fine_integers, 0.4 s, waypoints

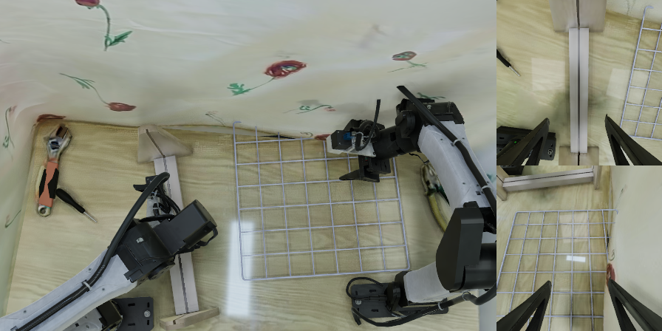R 291 -203 114, -2 65 -76, 100 0 -2, 77. L 162 160 127, 32 6 -95, 13 -99 -2, 76. Camera 50 7 1063, 24 -1 -97, -6 -100 0
29057,-20340,11445,-18117,-17987,-6466,7748,16245,15952,12652,-30538,-1886,-5052,7586

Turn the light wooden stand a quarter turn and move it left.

29504,-20351,12199,-17972,-18357,-6806,7774,16471,15715,13170,-30641,-1938,-5266,7644
